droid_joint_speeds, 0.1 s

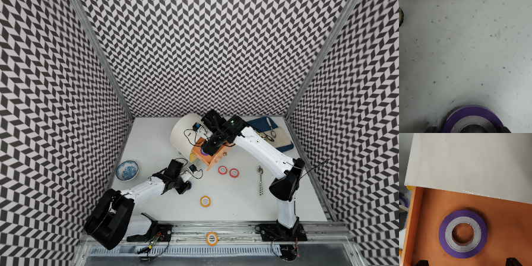R joints 46 114 125 -75 1 -10, 323 29 237, 30 29 -91, 81 -58 9, 62. L joints -28 75 30 -17 10 22, 229 146 23, 31 -38 -87, -79 -61 -1, 45. Camera -115 65 882, 63 1 -78, 0 -100 -1

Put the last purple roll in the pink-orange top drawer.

[0.03, -0.90, -1.01, 0.78, 0.08, 0.10, 0.31, 0.00, 0.01, -0.01, 0.02, 0.00, 0.00, 0.51]
